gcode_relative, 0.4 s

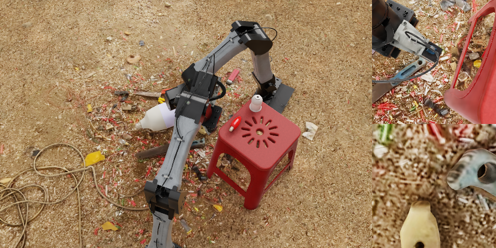R 152 -123 32, -19 10 -98, 40 92 2, 46. L 63 -10 317, 5 -48 -88, -99 -12 1, 49. Camera -252 659 1452, 27 -46 -85, -86 -50 0

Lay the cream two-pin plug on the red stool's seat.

T1 G91 G1 X-0.6 Y-0.8 Z-1.8 A0.2 B0.1 C-0.1 S44.7
T2 G91 G1 X96.5 Y20.3 Z-40.0 A2.6 B1.2 C12.8 S49.4
